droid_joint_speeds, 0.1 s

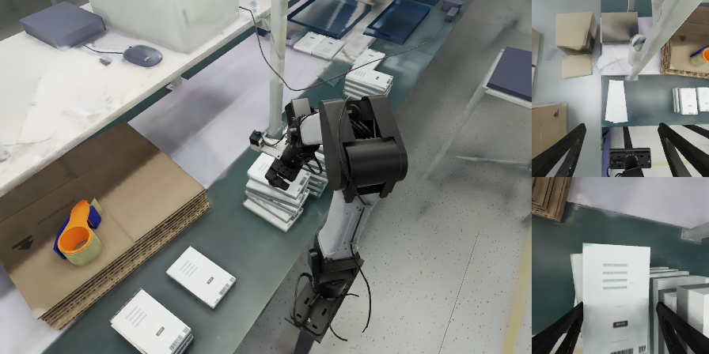R joints -45 90 44 -21 -11 -51, 255 -523 135, 41 -13 -90, 10 -98 18, 93. L joints 13 76 98 -83 7 12, 275 357 422, 50 -2 -87, -2 -100 1, 94. Camera -44 -4 834, 35 -53 -77, -82 -57 1

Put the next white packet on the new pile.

[-0.04, 0.17, 0.11, -0.15, -0.15, -0.02, 0.00, 0.00, 0.00, 0.00, 0.00, 0.00, 0.00, 0.00]
